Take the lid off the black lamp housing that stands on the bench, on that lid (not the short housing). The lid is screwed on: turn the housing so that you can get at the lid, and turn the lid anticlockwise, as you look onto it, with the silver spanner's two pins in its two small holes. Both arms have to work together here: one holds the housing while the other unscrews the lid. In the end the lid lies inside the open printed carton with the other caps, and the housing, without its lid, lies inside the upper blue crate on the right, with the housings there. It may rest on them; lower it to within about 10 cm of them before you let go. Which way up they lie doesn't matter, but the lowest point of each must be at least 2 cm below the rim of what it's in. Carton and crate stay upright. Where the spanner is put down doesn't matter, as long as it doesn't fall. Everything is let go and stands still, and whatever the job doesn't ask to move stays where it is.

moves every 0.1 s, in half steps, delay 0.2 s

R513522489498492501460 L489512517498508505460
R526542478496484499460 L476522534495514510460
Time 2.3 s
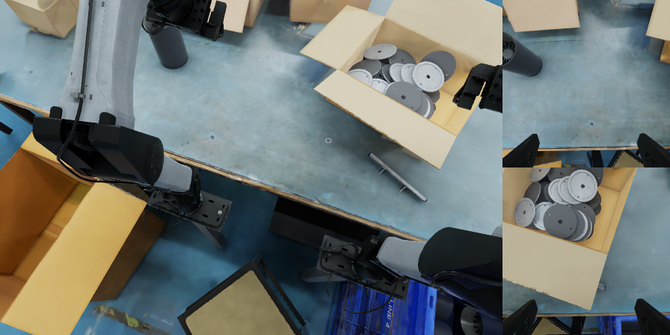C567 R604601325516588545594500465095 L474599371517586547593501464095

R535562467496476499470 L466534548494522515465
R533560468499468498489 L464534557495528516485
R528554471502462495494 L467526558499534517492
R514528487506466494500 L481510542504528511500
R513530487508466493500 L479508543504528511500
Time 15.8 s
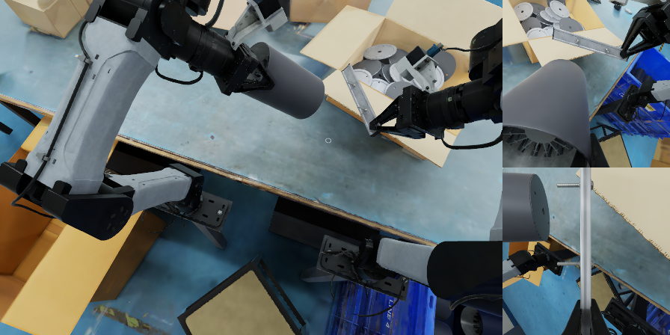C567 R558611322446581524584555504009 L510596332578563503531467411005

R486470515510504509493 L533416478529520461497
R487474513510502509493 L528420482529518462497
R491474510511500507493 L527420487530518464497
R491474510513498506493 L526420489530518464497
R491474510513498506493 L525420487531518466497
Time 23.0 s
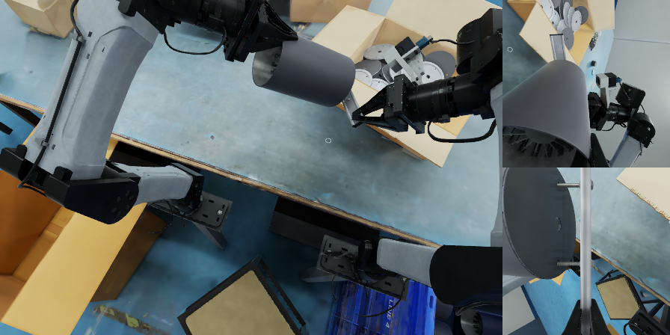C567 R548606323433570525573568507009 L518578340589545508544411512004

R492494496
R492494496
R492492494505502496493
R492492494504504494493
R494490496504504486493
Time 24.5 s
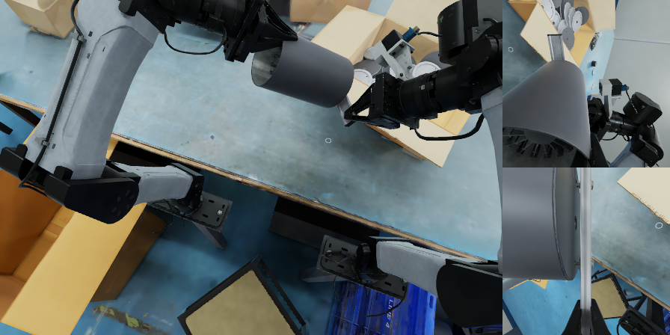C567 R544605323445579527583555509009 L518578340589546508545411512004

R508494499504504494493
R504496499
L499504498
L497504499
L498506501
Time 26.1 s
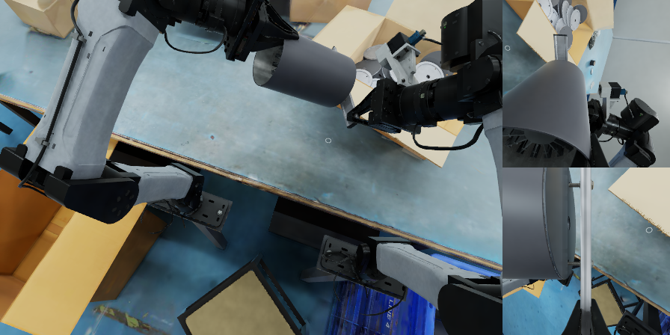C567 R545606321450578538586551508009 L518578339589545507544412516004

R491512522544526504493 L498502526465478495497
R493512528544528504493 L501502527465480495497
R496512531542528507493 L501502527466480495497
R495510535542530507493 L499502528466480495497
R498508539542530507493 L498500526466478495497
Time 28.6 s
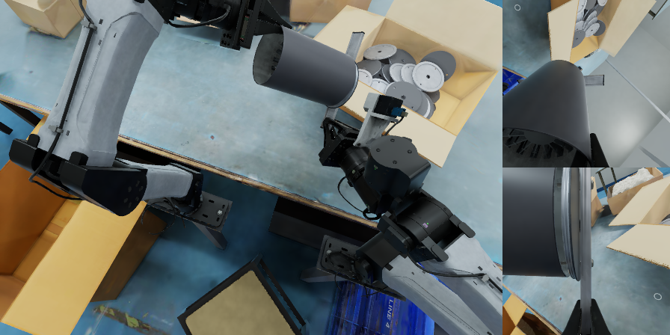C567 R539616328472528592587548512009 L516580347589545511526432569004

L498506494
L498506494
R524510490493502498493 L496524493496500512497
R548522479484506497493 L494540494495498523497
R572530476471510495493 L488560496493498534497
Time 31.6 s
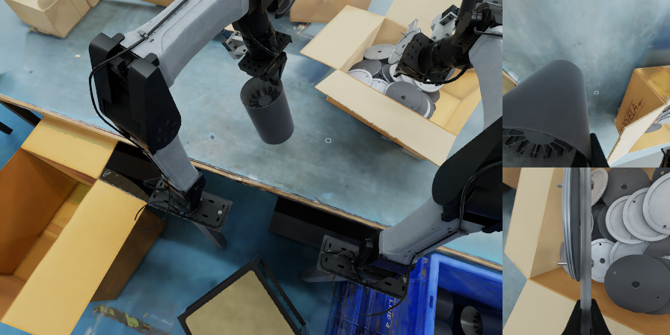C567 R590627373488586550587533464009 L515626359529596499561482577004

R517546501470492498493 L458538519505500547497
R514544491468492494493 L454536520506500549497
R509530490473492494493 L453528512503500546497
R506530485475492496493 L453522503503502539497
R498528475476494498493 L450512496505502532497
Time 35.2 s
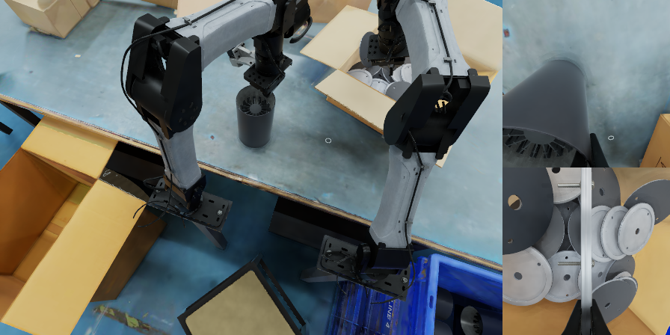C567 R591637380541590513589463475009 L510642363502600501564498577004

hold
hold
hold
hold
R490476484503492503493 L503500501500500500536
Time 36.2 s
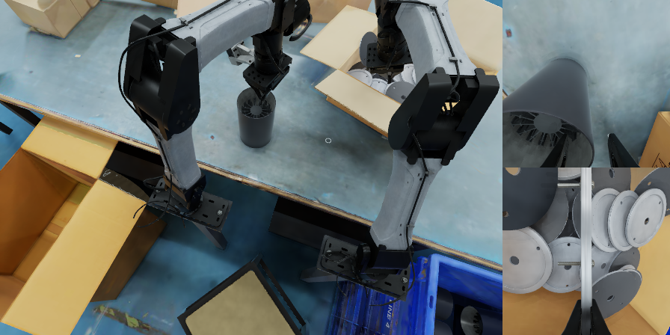C567 R589637374538592511591464481009 L510640363502600502564497577039

R457442466517476513493 L505494502
R450458460513474514493 L505476502
R439458445511468515493 L503458503
R449452462515474512493 L499468498
R449448462520474514493 L471474495496500506500
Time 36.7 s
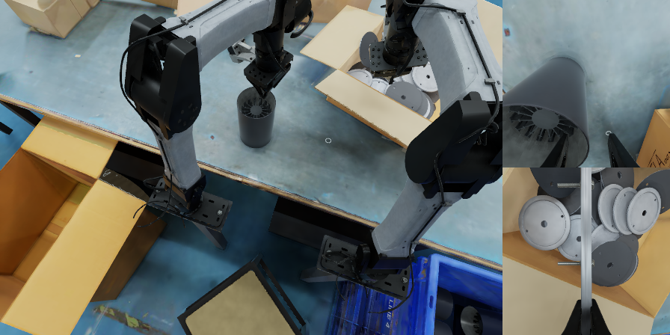C567 R580627363529593522596472494009 L512636365504600503564495577039

R445456457520472514493 L444476496492500507500
R438462443516468516493 L427466502494500506500
R431460441518466517493 L415464504
R433458445521466518493 L410470501
R434466444521466518493 L404478499
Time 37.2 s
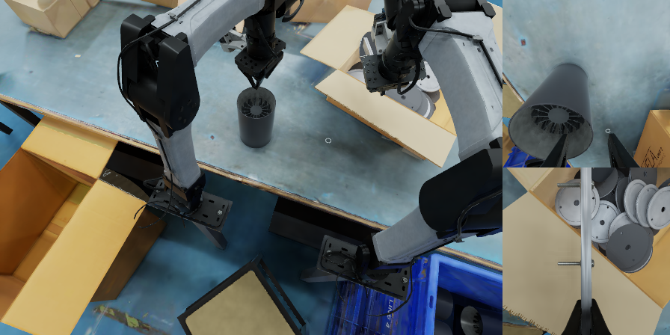C567 R572622353519593531597478507009 L504632366502600501563498578039

R452472464516474516493 L430490494498506501500
R452476466516474516493 L432500493496506501500
R449480462516472516493 L429504497496508501500
R440484447517468518493 L413502500496506501500
R449478460518474515493 L432500498
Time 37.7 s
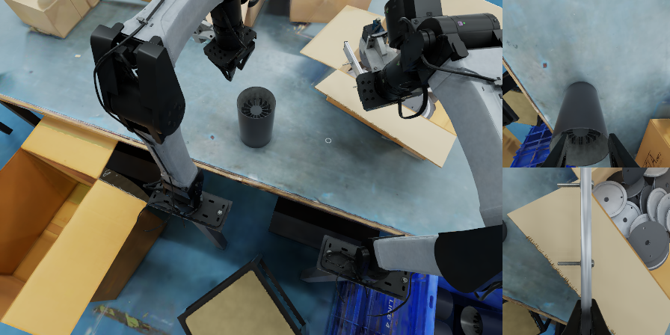C567 R563620341506592539596484522009 L488628368503600502563497578039

R451482462518474517493 L435500497498508501500
R451492462517472518493 L431502496498508501500
R445502449515468518493 L415502499498506501500
R454492463514474516493 L434500497
R457504468514474516493 L437500496498508501500
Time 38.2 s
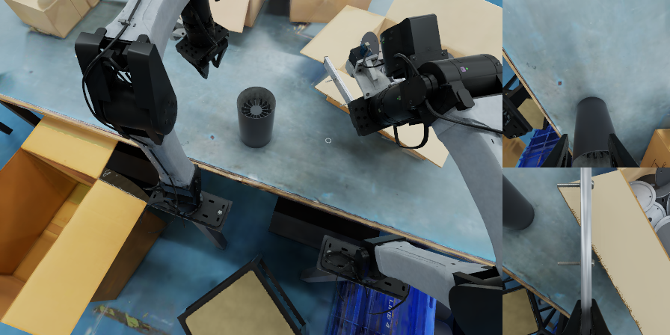C567 R555622330494590543592489537009 L471628371503600502562497578039

R462522471514474516493 L434500497497508499500
R461542459510472516493 L418500501497506499500
R465524472510476516493 L435500501
R470524487511480513493 L441500505500508500500
R478536497508484512493 L436502509500508500500
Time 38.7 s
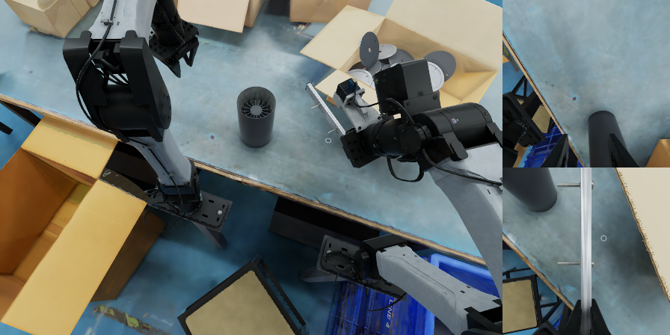C567 R551630319485590541587493548009 L456628371503600502561497579039

R485558493506486511493 L418504513498506501500
R487538498506488511493 L434504512
R489534504508490510493 L453504510497508499500
R489538512510492509493 L462504507497508499500
R494558508505492509493 L458502506
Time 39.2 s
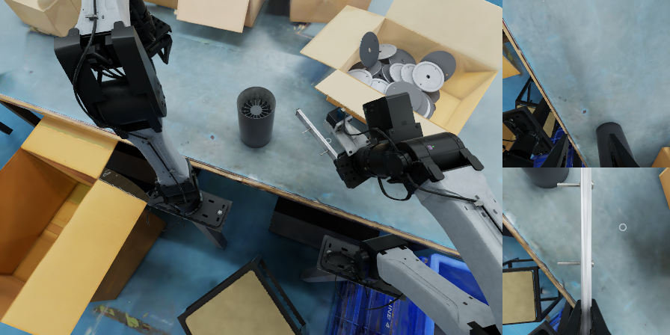C567 R550643316481591537584495553009 L444628373503600502562497578039

R492538507505492509493 L466504505
R492536513508492510493 L482504504
R489540517508492510493 L494504502
R493556511503492509493 L496502501
R493546511503494509493 L497502503
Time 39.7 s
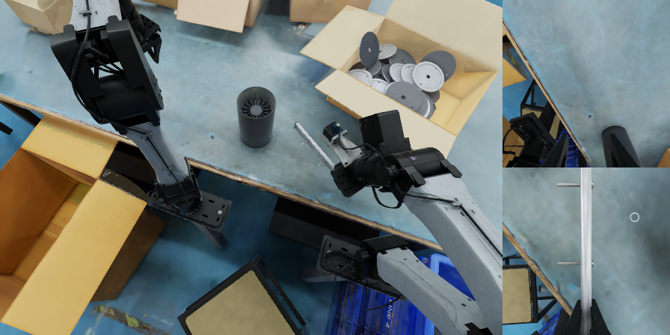C567 R552656314481592534584497555009 L439628373503600501564497577039

R491532516508494510493 L497502503
R486520522510494511493 L496504501
R486518520510494509493
R487516517508494510493
R488510515508494510493
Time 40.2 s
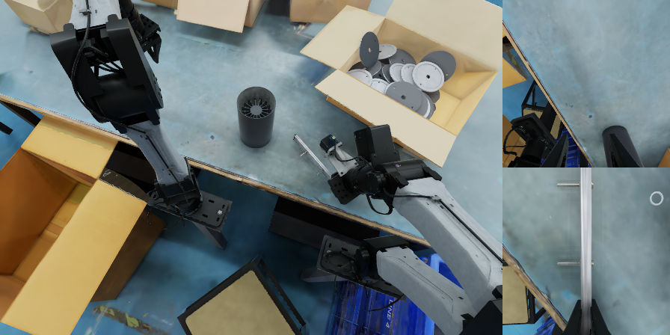C567 R553666313481593531583498556009 L438628374503600501565497576039

R487504513508496510493
R487502513506496511493
R487504511505496509493
R488508508503496509493
R487508506503496509493
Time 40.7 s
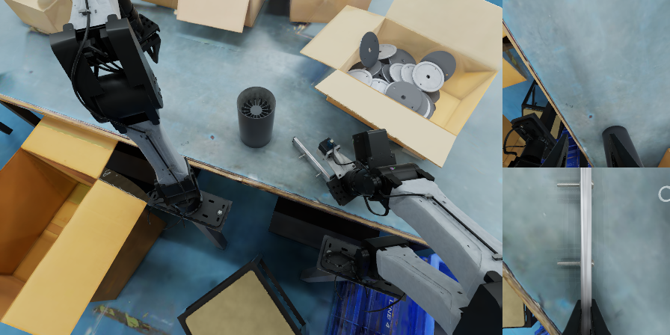C567 R553670314481593532583498556009 L438628374503600501564497576039

R489502506503496509493
R491500503503496508493
R492498501501496508493
R490498501501496508493
R489498499501496508493
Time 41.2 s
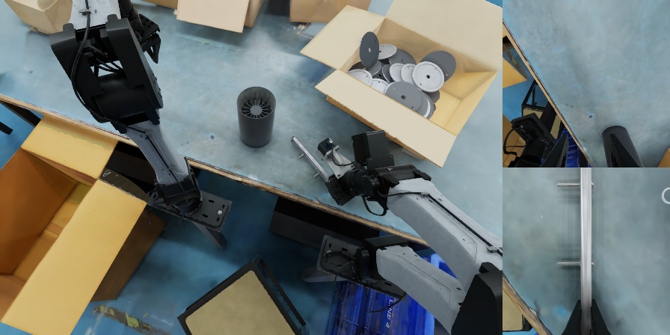C567 R553672315480592533582498557009 L438628374503600501564497576039

R491498499500496506493
R491498499500498506493
R494496500
R494496502
R496498501
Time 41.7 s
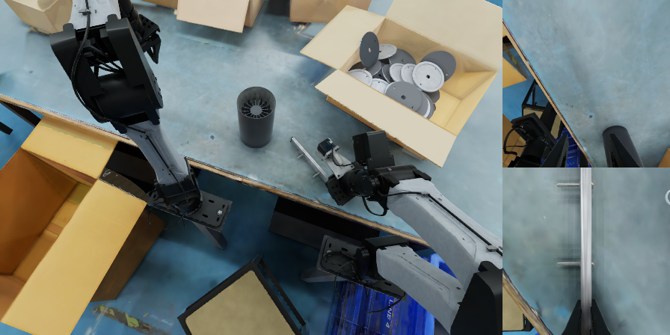C567 R552672314478592532582500557009 L438628373503600501564497576039

hold
hold
hold
R501498502502500499533
R501498502502500499533
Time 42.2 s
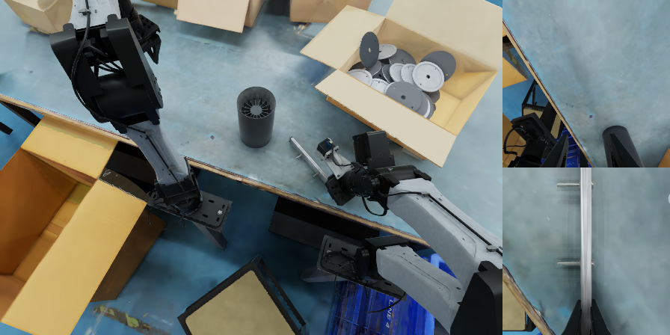C567 R552672314477592532582501558009 L438628373503600501564497576039

R501498502502500499523
hold
hold
hold
R499476503497500497500
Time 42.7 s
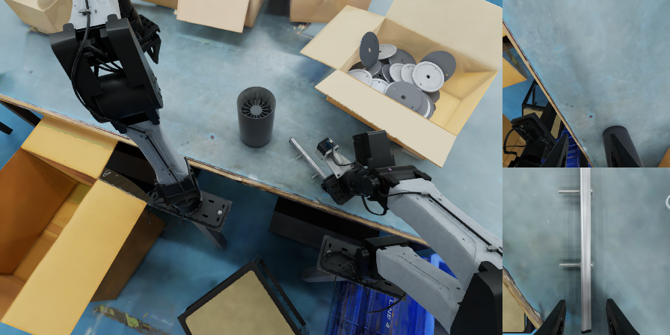C567 R552671315476591533582500558040 L438628373503600501564497576039

R494452508494500496500
R479416520494500494500
R465394529493500492500
R451398525485502488500
R446412521478504486500
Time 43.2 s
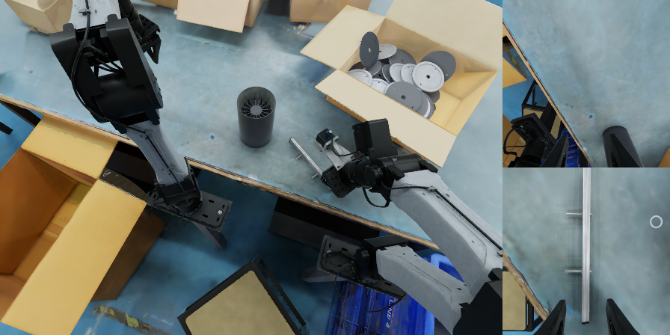C567 R547659320475591535580499560040 L438628374503600501564497576039

R441424520474506486500
R441428524476506485500
R438432528477506482500
R433436531477504482500
R439452527479506482500
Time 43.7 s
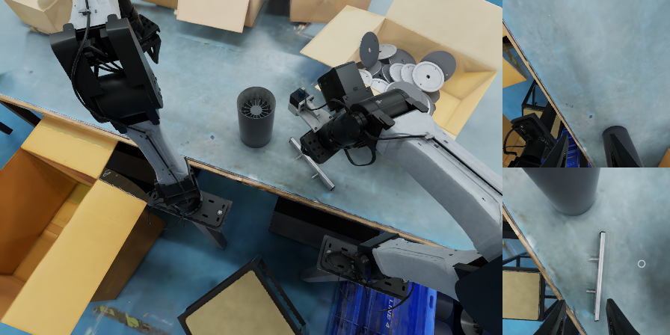C567 R533641328477593527577500564040 L438628374503600501564497576039

R447464524482506483500
R457476517482506483500
R454482520483504482500
R447486524486502484500
R446490522488502483500
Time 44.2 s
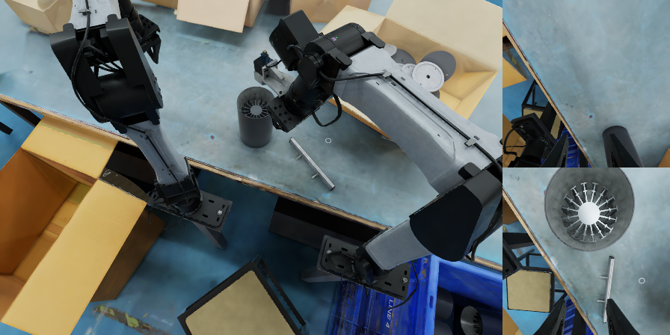C567 R516629337481596520576502565040 L438628374503600501564497576039

R448502522489502485500
R456512519489504485500
R463518515490504484500
R470520512491504486500
R479518507493504485500
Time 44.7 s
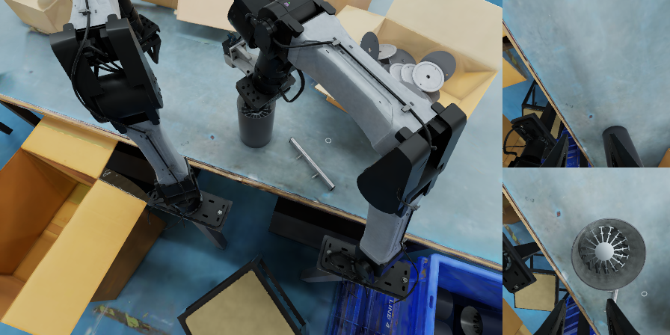C567 R502626344483597516575502566040 L438628374503600501564497576039

R487518506494504487500
R491520505494502487500
R492522503494502489500
R492524503496502489500
R492522503496502489500
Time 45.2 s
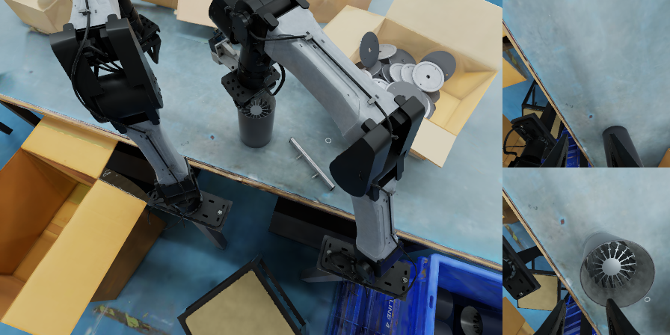C567 R496627347486598513575502566040 L438628374503600501564497576039

R489522504497502491500
R491520505497502491500
R498520501497502491500
R502518499497502491500
R504516499497502491500
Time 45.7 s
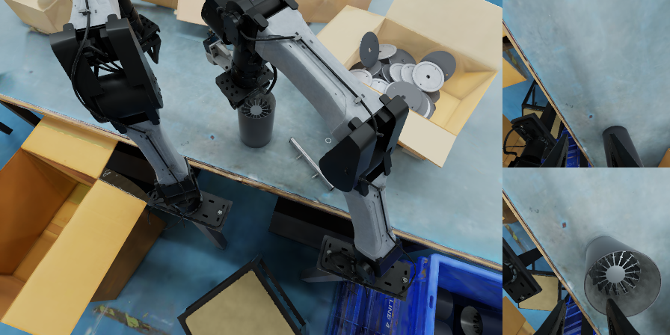C567 R494629348486598513575502566040 L438628374503600501564497576039

R504516499497502491500
R504516499497502491500
R504516499497502492500
R504510499498502494500
R504502499
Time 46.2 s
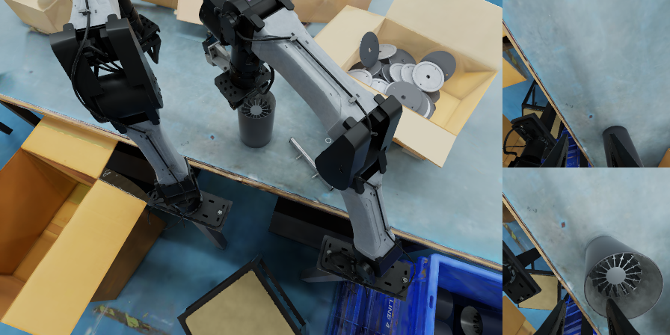C567 R494630348489599512576501565040 L438628374503600501564497576039

hold
hold
hold
hold
R498518501
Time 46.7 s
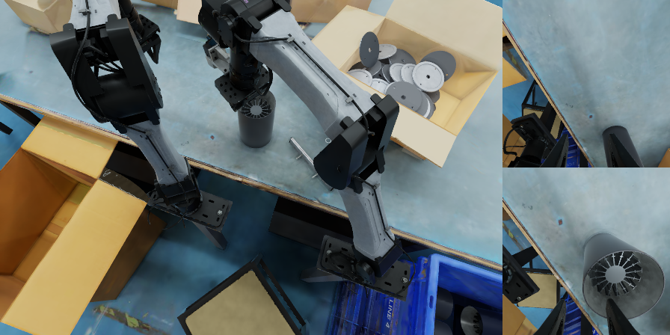C567 R494631348490599511576500565040 L438628374503600501564497576039

R497534499
R499544498
R496514501506500504500
R492490507512500511500
R492478507515500512500
R497484503511500509500
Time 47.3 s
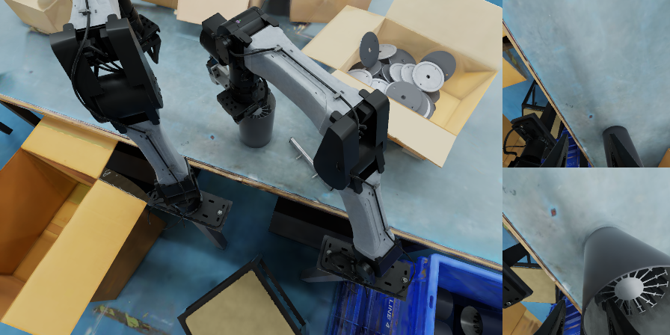C567 R495642347495600506576500565040 L438628374503600501564497576039

R496488501509500508500
R497492503509500508500
R498492501509500508500
R500488500509500508500
R498482501509500508500
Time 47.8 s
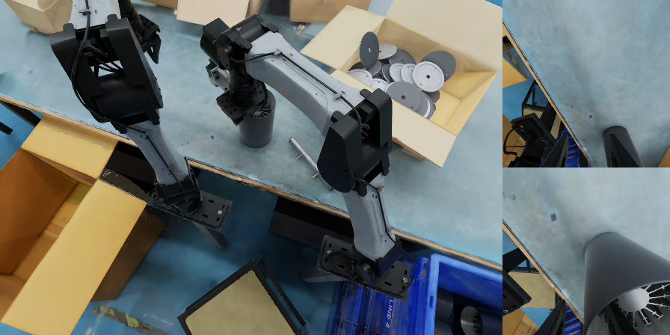C567 R494645347494600508576500565040 L438628374503600501564497576039

R498482501506500506500
R498482501506500506500
R500482500504500505500
R501482497504500505500
R501482497504500505500
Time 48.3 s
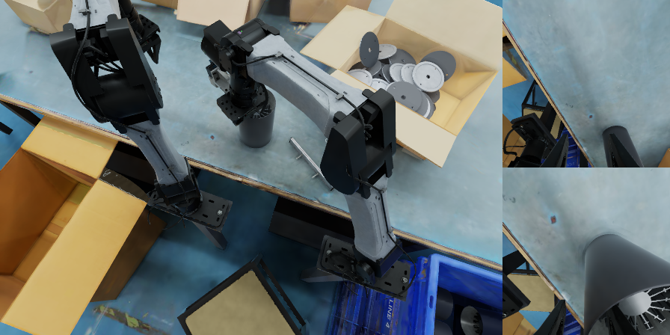C567 R494645347493599510576499565040 L438628374503600501564497576039

R501484497
R500484500
R500488500
R500496500
hold
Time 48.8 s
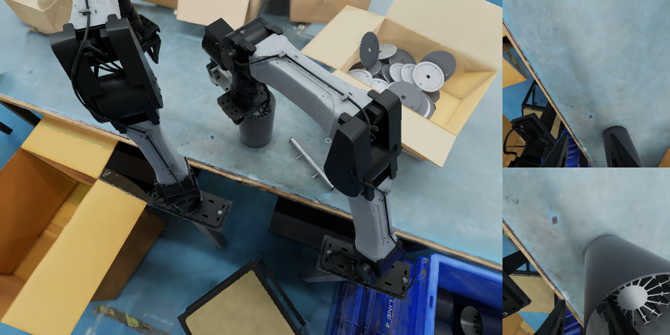C567 R494643347491599512576499565040 L438628374503600501564497576039

hold
hold
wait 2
R503500501500500500460
R501500502500500500460
R501500502500500500483
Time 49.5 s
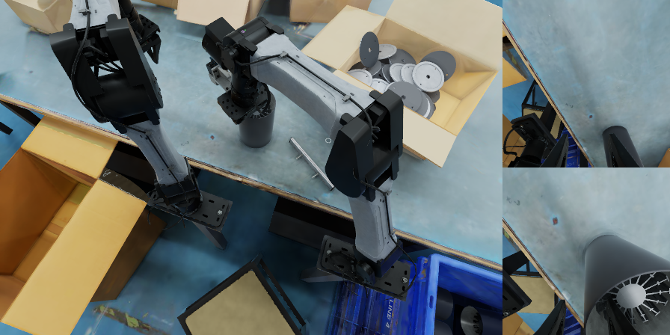C567 R494643347491599512576499565029 L438628374503600501564497576039

hold
R503500503
hold
R512474492504502499497
R521450480505506502497
R536412462509512508497
R550374447515518512497
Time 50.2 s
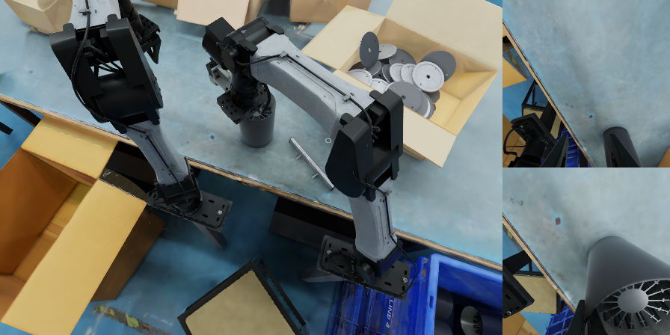C567 R494643346490599510576501565005 L438628374503600501564497576039

R556342441521522518497
R538368462521518518497
R538376462523520518497
R545392459520520516497
R557386451521524518497
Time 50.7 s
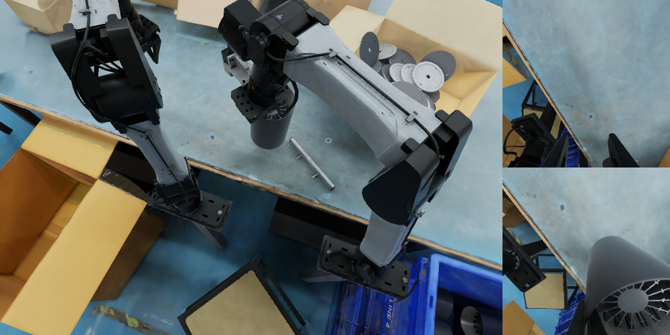C567 R503624337485597516582503558005 L438628374503600501564497576039

R572372444526526521497
R580364443531528523497
R590374448536530524497
R597388456535532522497
R592412473534532518497
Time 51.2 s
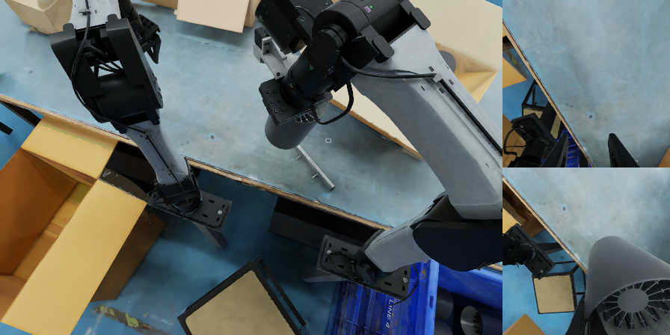C567 R516602323476592530588508546005 L438628374503600501564497576039

R585426490532534514497
R577436501532532512497
R549450513527522510497
R552452516529524509497
R561452517530526509497
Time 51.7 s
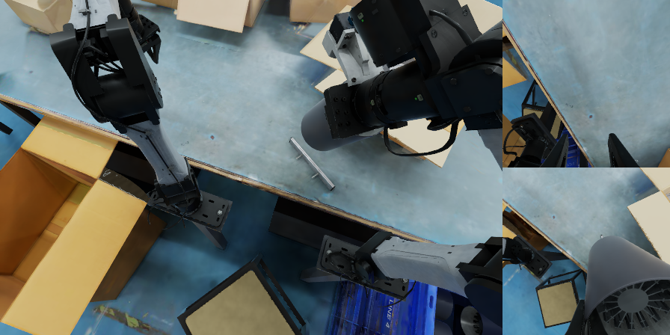C567 R534591313477587544595510531005 L438628374503600501564497576039

R575450515535530509497
R558450516534524507497
R558452516535524503497
R561454519534526501497
R568458521534528499497
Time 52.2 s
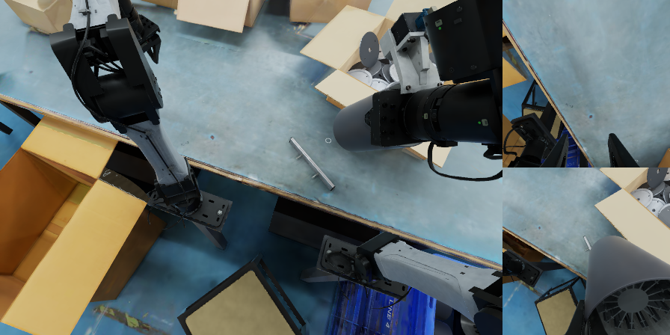C567 R548588310482583553598510517005 L438628374503600501564497576039

R579456515535532497497
R582454510536534494497
R570456514533530493497
R571460510530530490497
R575462510529532486497
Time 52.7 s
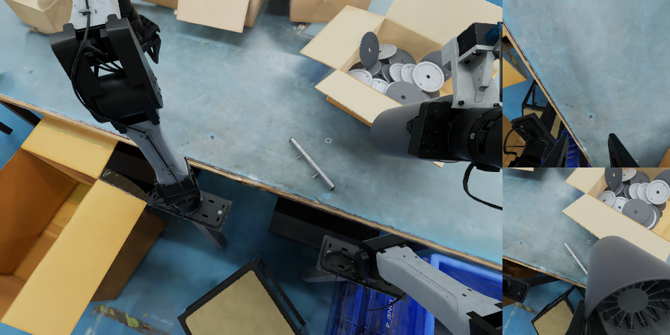C567 R563587305497579561599509493005 L438628374503600501564497576039

R560460515527526487497
R560460509527528487497
R565460505526530485497
R555460513525526485497
R556464510521526482497
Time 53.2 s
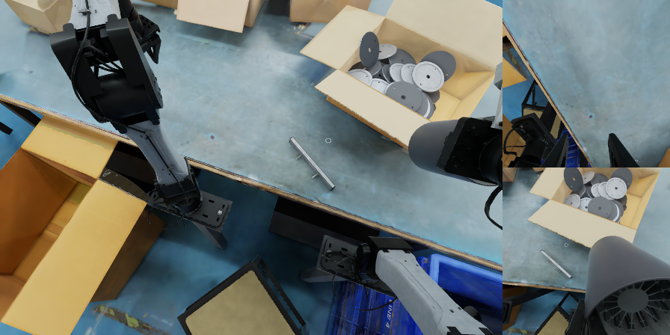C567 R576588299516577561595505469005 L438628374503600501564497576039

R557464506521526482497
R573472498519538481497
R582474491516542478497
R575476491513538477497
R575478491509536478497
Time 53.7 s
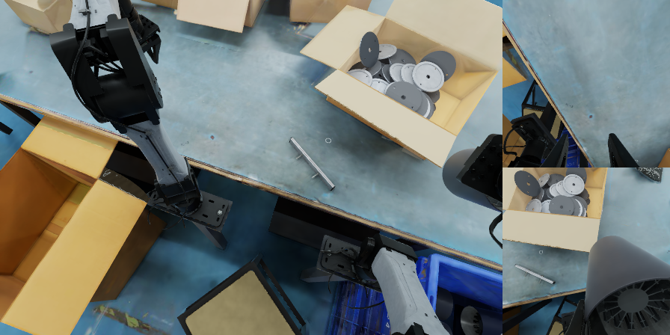C567 R587591290535578552582501443005 L438628374503600501564497576039

R579480490507536478497
R585480484507538477497
R588482480504538475497
R590480478502534474497
R595480474500534475497
